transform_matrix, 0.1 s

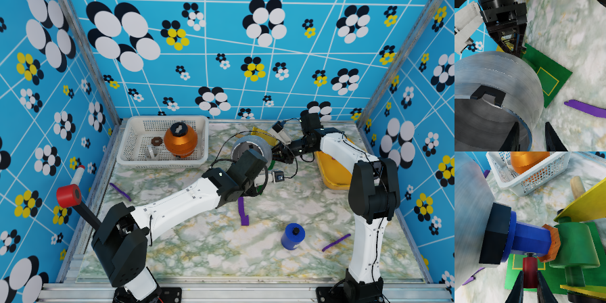R 457 -90 125, 12 82 -56, 87 -36 -35, 15. L 327 -4 193, 66 -31 -68, -74 -14 -66, 29. Camera -126 86 876, 62 -2 -78, -1 -100 2
right matrix: 0.486 0.865 0.121 0.457 0.441 -0.363 0.821 -0.090 0.754 -0.346 -0.558 0.125; gripper: 0.015
left matrix: -0.112 -0.743 0.660 0.327 -0.939 -0.138 -0.314 -0.004 0.325 -0.655 -0.682 0.193; gripper: 0.029

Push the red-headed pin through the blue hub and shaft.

right matrix: 0.474 0.872 0.123 0.462 0.437 -0.354 0.827 -0.082 0.764 -0.338 -0.549 0.125; gripper: 0.000
left matrix: -0.111 -0.743 0.660 0.327 -0.940 -0.137 -0.313 -0.004 0.324 -0.655 -0.683 0.194; gripper: 0.030
